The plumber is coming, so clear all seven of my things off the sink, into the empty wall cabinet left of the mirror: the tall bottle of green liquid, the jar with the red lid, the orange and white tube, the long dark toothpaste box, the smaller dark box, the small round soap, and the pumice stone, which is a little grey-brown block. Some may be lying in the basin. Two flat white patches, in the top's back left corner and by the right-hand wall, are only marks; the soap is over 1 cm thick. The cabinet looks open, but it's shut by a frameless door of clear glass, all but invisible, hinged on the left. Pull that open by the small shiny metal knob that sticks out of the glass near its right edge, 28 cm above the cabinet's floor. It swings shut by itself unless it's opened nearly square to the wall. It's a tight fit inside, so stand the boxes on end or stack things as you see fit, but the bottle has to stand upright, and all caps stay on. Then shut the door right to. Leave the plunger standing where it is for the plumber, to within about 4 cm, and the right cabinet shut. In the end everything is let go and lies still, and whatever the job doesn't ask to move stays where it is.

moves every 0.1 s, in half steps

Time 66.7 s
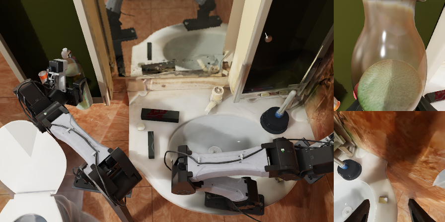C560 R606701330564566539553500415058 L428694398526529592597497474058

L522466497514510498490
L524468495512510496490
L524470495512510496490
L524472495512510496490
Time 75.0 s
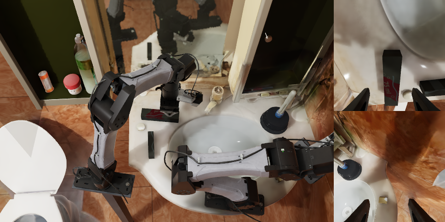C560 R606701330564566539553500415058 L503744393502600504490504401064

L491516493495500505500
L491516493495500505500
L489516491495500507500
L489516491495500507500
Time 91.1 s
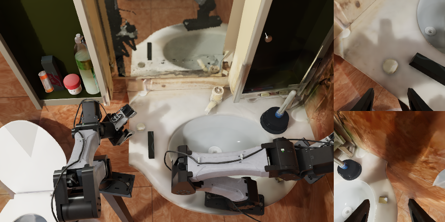C560 R606701330564566539553500415058 L468749377556569546560505420051

hold
L504500498495500495500
L505502493495500495500
L505502491495500495500
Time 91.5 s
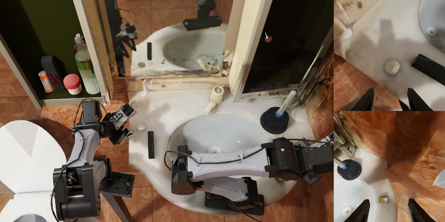C560 R606701330564566539553500415058 L468750378556569547561505421051

L505500493495500495500
L505500493496502497500
L505500493
L505498493
L505498493
L505498493
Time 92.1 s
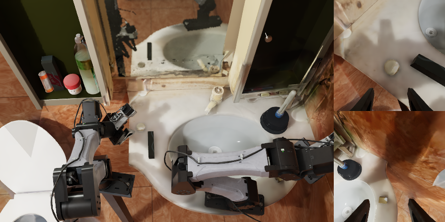C560 R606701330564566539553500415058 L468750378556569546561504421051

L503498496
L503500496
hold
hold
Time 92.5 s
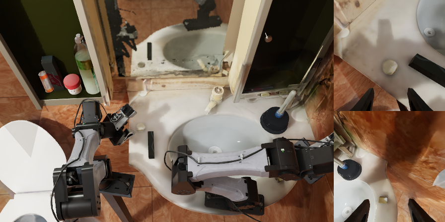C560 R606701330564566539553500415058 L468750377557569545561502420051

hold
hold
hold
L504498528510494499500
L507498552516490500500
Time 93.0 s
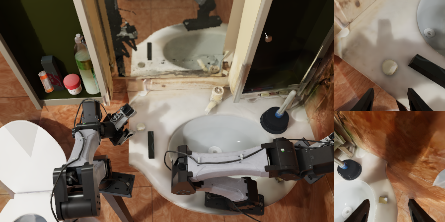C560 R606701330564566539553500415058 L469750378557568546561502421051

L521514556516492500500
L529534551512494502500
L525540541508494503500
L522534542511494505500
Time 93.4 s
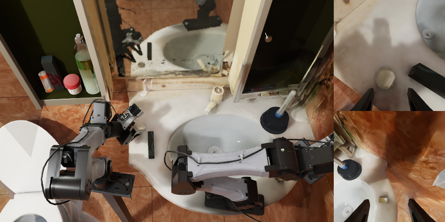C560 R606701330564566539553500415058 L475756380560569541559497419051

L514522543513492504500
L511514541515492506500
L506514531513492506500
L503516524509494507500
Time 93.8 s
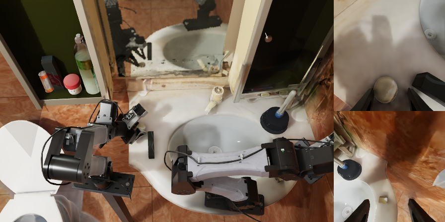C560 R606701330564566539553500415058 L478760382559569541559497419051

L498512518509494505500
L494506519511494505500
L492504515511494505495
L492504513509496507495
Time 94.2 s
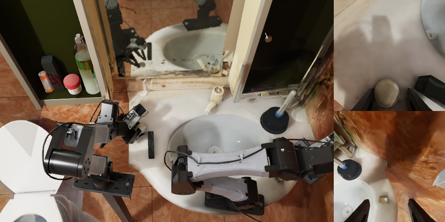C560 R606701330564566539553500415058 L478761383559569541559497420049

L492504513509496507492
L492504513509496507492
L493504511507496505492
L497502506504498503492
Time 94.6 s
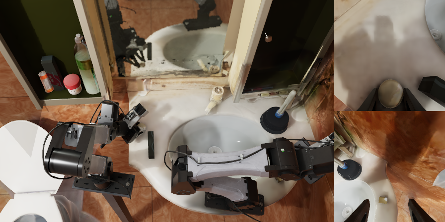C560 R606701330564566539553500415058 L478761384557569544561501420038

L497502504502498504492
L498502500500500502492
L498502500500500500492
L500502498500500500495
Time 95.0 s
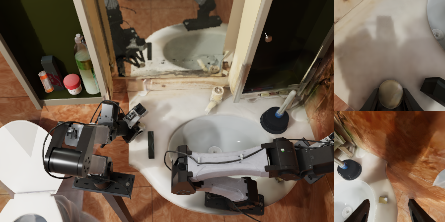C560 R606701330564566539553500415058 L477761385557569545561502421035

L500502498500500500495
L500502498498500500506
hold
hold
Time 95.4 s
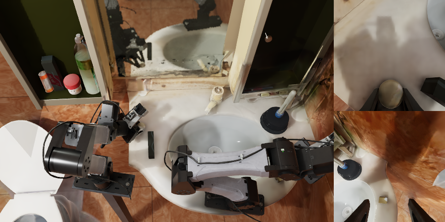C560 R606701330564566539553500415058 L477761385557569546561502421035

L499494492
L498488488492500501500
L498470486492500501500
L498452488492500501500
L498422496
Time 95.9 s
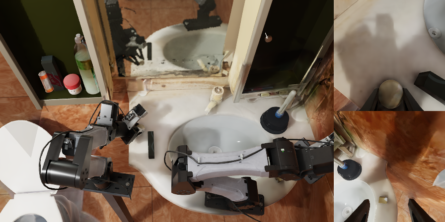C560 R606701330564566539553500415058 L477758382556570544561501421035

L494400499
L466386490498490498500
L442382475496480499500
L414384463494466497500
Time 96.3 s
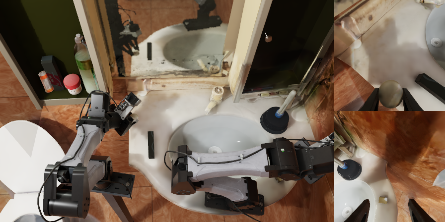C560 R606701330564566539553500415058 L472743385552569551567504426035

L405384452493458495500
L395392453495448495500
L394396457495444495500
L388400476499440494500
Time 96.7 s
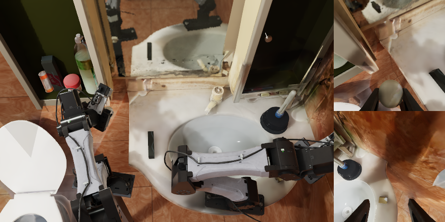C560 R606701330564566539553500415058 L447724383526568568591507459035

L382398495503438494500
L379408518505442493500
L375414532507446493500
L393426548507456495500
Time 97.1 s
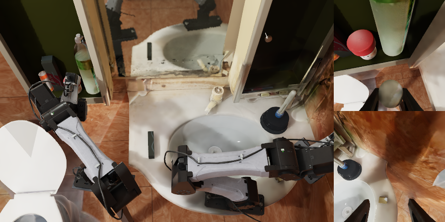C560 R606701330564566539553500415058 L428714385505569572599505489035

L405430559510464499500
L435440561511478505500
L457450560511488505500
L479454543513494506500
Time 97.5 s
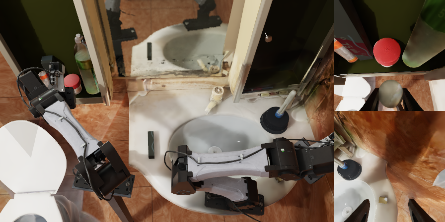C560 R606701330564566539553500415058 L417712392498571570600500503035

L486454530513496508500
L488456518513496508500
L490456515513498508500
L492456515513500508500
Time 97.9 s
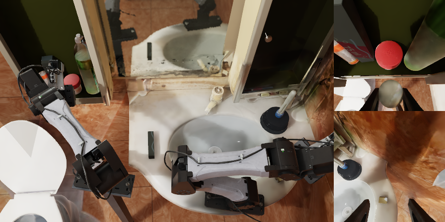C560 R606701330564566539553500415058 L416711394497571570600500505035

L492456515513500508500
L494460513513502508500
L497474508509502505500
L500488502
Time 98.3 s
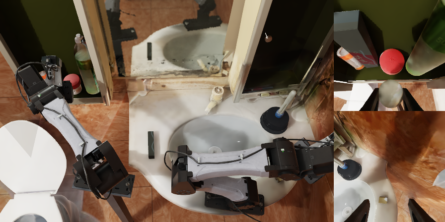C560 R606701330564566539553500415058 L414707396494568573600503505035

L502494500
L504494499
L504494499
L504494499
L504496499
hold
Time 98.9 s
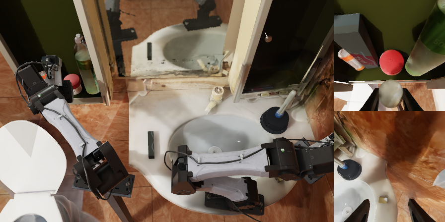C560 R606701330564566539553500415058 L414706396494567574600503505035

hold
hold
hold
hold
L488498504504484501500
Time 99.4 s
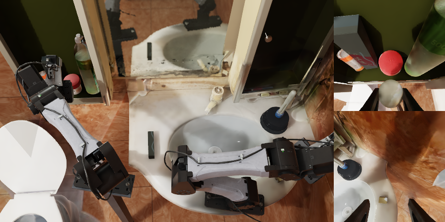C560 R606701330564566539553500415058 L415706397495567574600503505035

L477496507509470505500
L476500505511462507500
L476516503509458505500
L476530499506454503500
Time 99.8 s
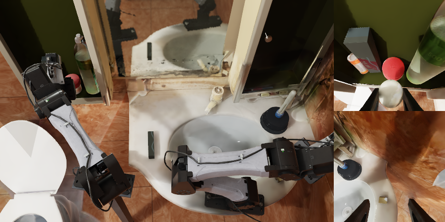C560 R606701330564566539553500415058 L415702398484560578599506516035

L474530499506452503500
L476526501511456505500
L476518505513458506500
L477518521511466505500
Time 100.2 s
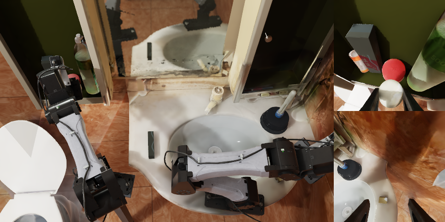C560 R606701330564566539553500415058 L416704399474556579596506527035

L477518539507472505500
L475524558502478504500
L477534572498482502500
L476544562494486501500
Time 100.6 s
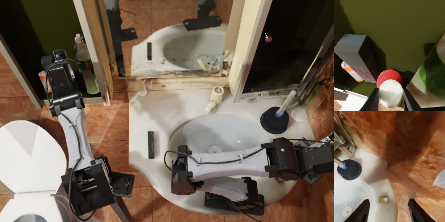C560 R606701330564566539553500415058 L416707408471554579595505531035

L478538549496486502500
L479526525502486504500
L481524512503488506500
L480536501499488504500
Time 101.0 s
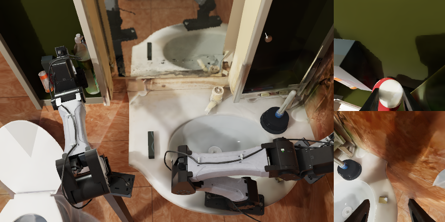C560 R606701330564566539553500415058 L415708413470554579594505532035

L483552494494488501500
L485548494492488501500
L483540494492488501500
L483532496494490503500
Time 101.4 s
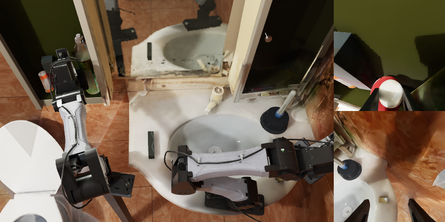C560 R606701330564566539553500415058 L415711413470554579594505533035

L483532496494490503500
L483532496494490503500
L485534494492490503500
L487530494492490501500
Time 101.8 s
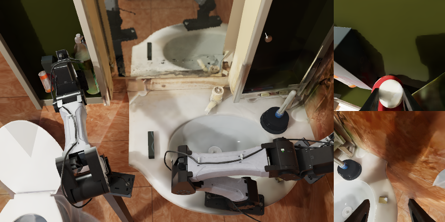C560 R606701330564566539553500415058 L414713412468555577594506535035

L489520495496492501500
L494506499
hold
hold
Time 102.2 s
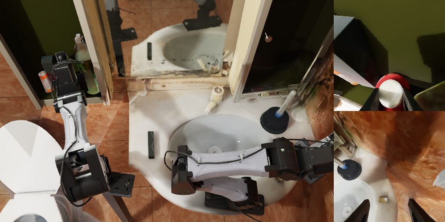C560 R606701330564566539553500415058 L413715412465556576592507537035

hold
hold
hold
L502500500500502500514
L502502500498502500509
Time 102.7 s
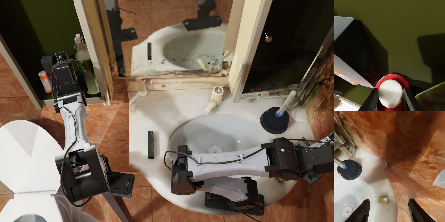C560 R606701330564566539553500415058 L413714412465555576592507538038

L502500500498502500505
hold
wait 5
L508494483
L514488468496500499500
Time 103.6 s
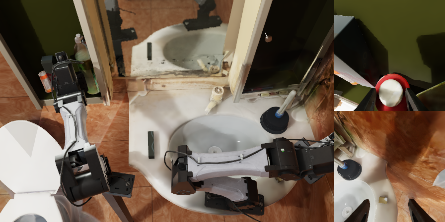C560 R606701330564566539553500415058 L413715411465556575592507537044

L523474447
L531460431496502499500
L546446417496510499500
L557442410494516499500
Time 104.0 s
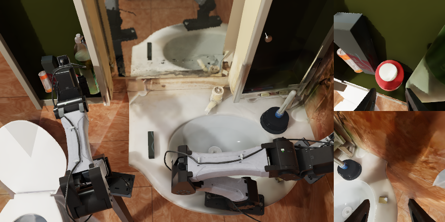C560 R606701330564566539553500415058 L418709403467556576593507535044

L589442406492534499500
L615450404490550497500
L632468416483562496500
L636484430481568494500
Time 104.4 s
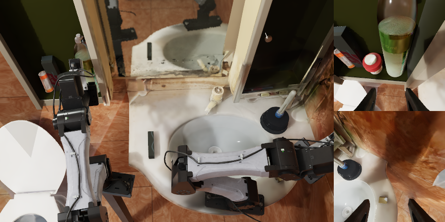C560 R606701330564566539553500415058 L432699392482555581598508517044

L638502446477572495500
L634514456477574497500
L635514464481574496500
L634512475483574496500
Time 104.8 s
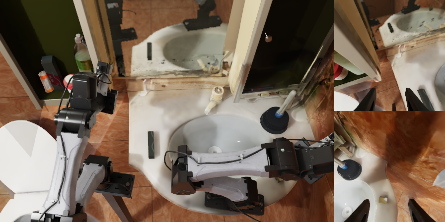C560 R606701330564566539553500415058 L458699386519563575596506471044

L638510478486576498500
L640508478490576497500
L646506475493576495500
L650500476497576492500
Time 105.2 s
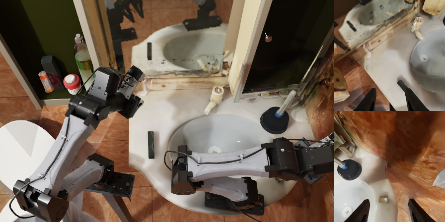C560 R606701330564566539553500415058 L481705381545571554576501435044

L656496478501578490504
L662494477502578488500
L666496472502580486505
L669498466502580484500
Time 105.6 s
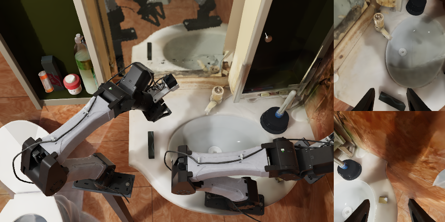C560 R606701330564566539553500415058 L505712375560575527545496411049

L670496460504580481500
L669500454503580479500
L667506450503580479500
L662512447501578478500
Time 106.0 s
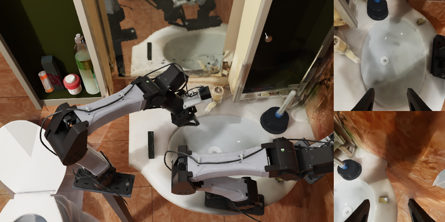C560 R606701330564566539553500415058 L530718368567574499507492401049

L660518441501578476500
L655522436499576474500
L652526432498576472500
L648530430496574472500
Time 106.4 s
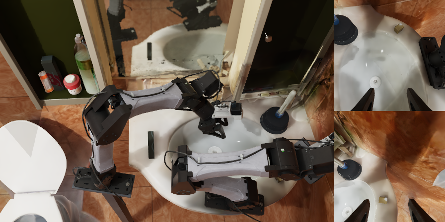C560 R606701330564566539553500415058 L554727359566570473470491405049

L644536429496574468500
L638542428492574467500
L628556431489568465500
L621566436486562468500
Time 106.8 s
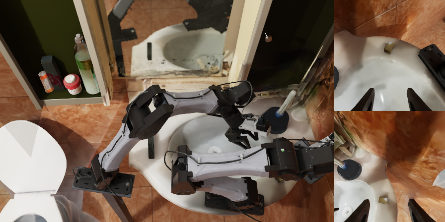C560 R606701330564566539553500415058 L578737350562561450439497420049

L599572443484550472500
L586572449483542476500
L554558451484532486500
L536542453485524490500
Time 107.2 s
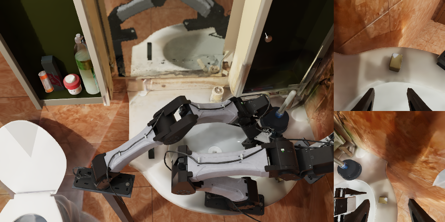C560 R606701330564566539553500415058 L593750344558552438426503433049

L509520462485516496500
L496506472488512500500
L494500485490508499500
L494500489490506501500
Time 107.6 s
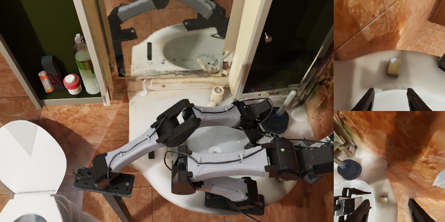C560 R606701330564566539553500415058 L595751341557551435424503435049

L493504489490506501500
L493504489490506501500
L493506491490506503500
L493506495492504503500
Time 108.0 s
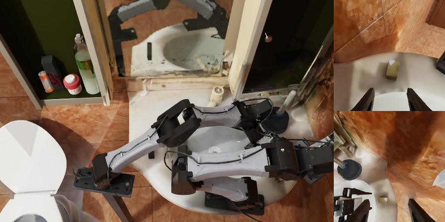C560 R606701330564566539553500415058 L595750340556548433423503437049

L494506497495502505500
L492506499
L494504501
L496504502
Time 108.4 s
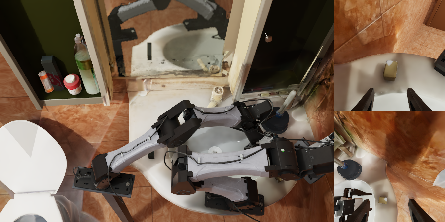C560 R606701330564566539553500415058 L594751339555547431422501438049

L498504502
hold
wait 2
L507508493
L514514484500502502500
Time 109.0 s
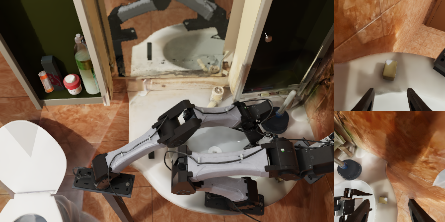C560 R606701330564566539553500415058 L594751339555547431422500438049

L527520474500504500500
L538524463
L532524451
L528522450500502502500
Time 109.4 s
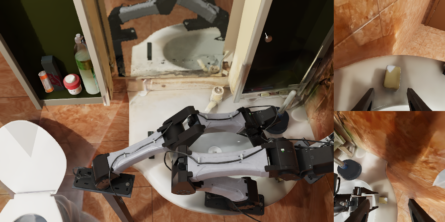C560 R606701330564566539553500415058 L598755335553547429420500440049

L523516461
L527512474
L523504491504496498500
L522498499505496495500
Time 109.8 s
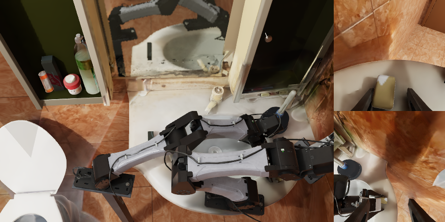C560 R606701330564566539553500415058 L599759329550547427419497442049

L521496503505496495495
L514496502506496497495
L512500502506496497490
L510502503504496499490
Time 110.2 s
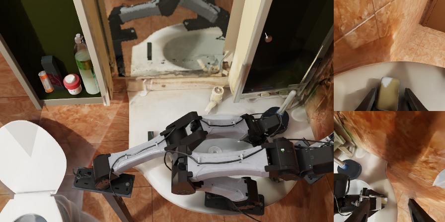C560 R606701330564566539553500415058 L600758329551546428419499442043

L508502501504496499490
L508500501504496498490
L506498499504498498490
L504498499502498498490
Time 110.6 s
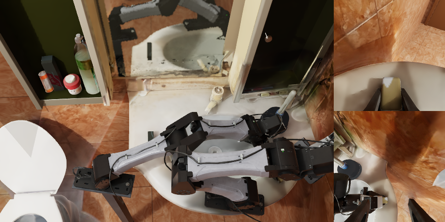C560 R606701330564566539553500415058 L601759330552548429420500440027

L500498500500500500490
L498498500500500500490
L496498501500500500495
L498498500500500500495
